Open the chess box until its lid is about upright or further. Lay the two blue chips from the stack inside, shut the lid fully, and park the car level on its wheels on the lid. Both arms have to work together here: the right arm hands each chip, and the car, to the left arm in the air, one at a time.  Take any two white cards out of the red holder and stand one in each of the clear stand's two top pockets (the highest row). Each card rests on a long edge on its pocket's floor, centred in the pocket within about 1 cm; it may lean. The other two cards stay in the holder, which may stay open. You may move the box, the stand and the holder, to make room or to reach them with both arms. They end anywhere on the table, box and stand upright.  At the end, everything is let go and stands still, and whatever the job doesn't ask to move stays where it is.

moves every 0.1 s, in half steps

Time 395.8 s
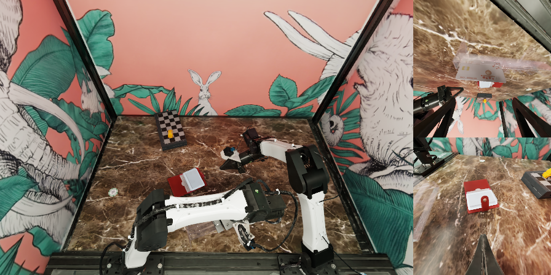C551 R520704371415550485482499598000 L520681315482592534415502448092

L462464522478452478500
L462460522480450475500
L464460523480450475500
L465462522481450473500
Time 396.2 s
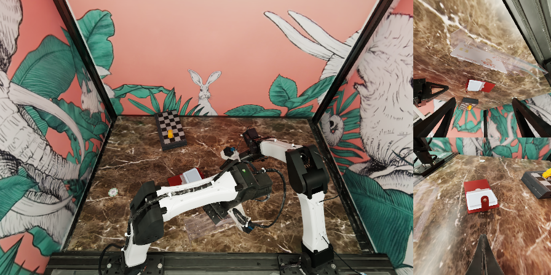C551 R520704371415550485482499598000 L514680321482597519431502428092

L468468521482450476460
L468472521486448476460
L468478516490446481468
L468480516495446484488
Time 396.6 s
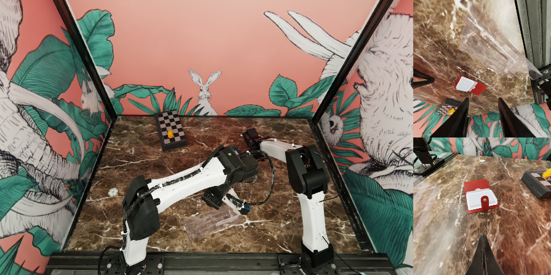C551 R520704371415550485482499598000 L509679326486599509452501412045

L471484518500444484494
L472486521502442485500
L473488524504440484500
L476490526505440482500
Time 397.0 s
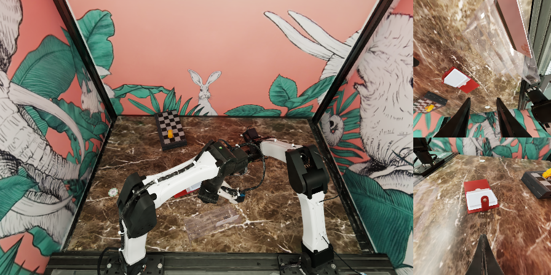C551 R520704371415550485482499598000 L503681330485599504478500402042

L478490527507440483500
L479490529508440482500
L481490530508440482500
L481490530508440482500
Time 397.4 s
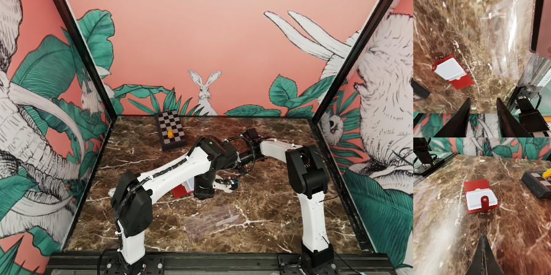C551 R520704371415550485482499598000 L499683333487599501503502400042

L482490531510442483500
L482490531510442483500
L481490533510440483500
L481490533510440483500
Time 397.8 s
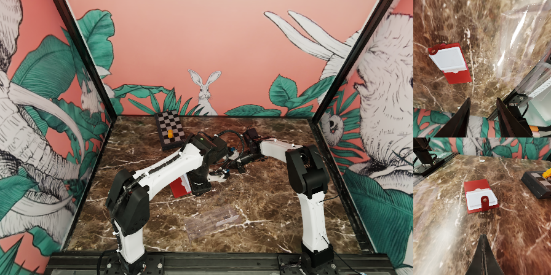C551 R520704371415550485482499598000 L494685338489599499531503405042

L485492535509440484500
L487492536511440485500
L491494536511440485500
L491498536511440485500
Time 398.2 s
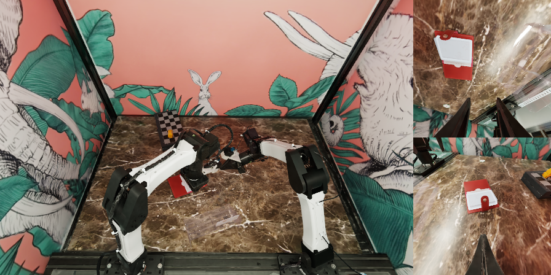C551 R520704371415550485482499598000 L490687343493600498560503420042

L493498537510440487500
L496500539510440490500
L500502541509440492500
L501508542508440493500
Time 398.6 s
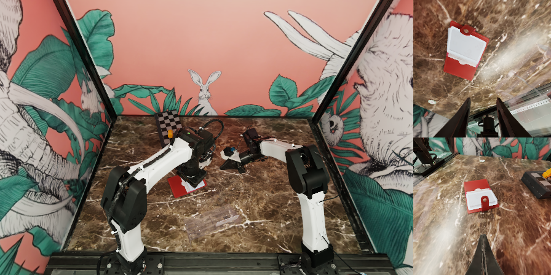C551 R520704371415550485482499598000 L488688347495600499580503440042

L505514544506438494500
L507514548507438495500
L511512550508438493500
L513506554510438494500
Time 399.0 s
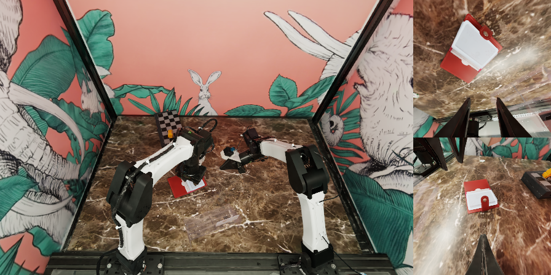C551 R520704371415550485482499598000 L487693351494600496594505465042

L514504556511438493500
L514506556510436494500
L512508555510436494500
L511510554509436496500
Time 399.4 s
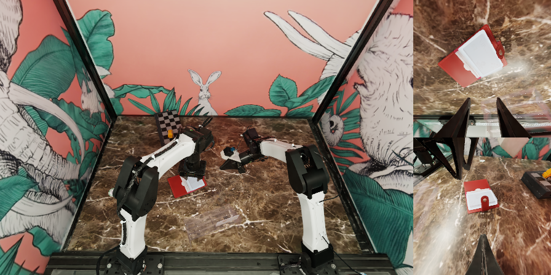C551 R520704371415550485482499598000 L488697356494600496600505493042

L508512551511438497500
L506514550512438495500
L504520546510444494500
L502524545511452493500
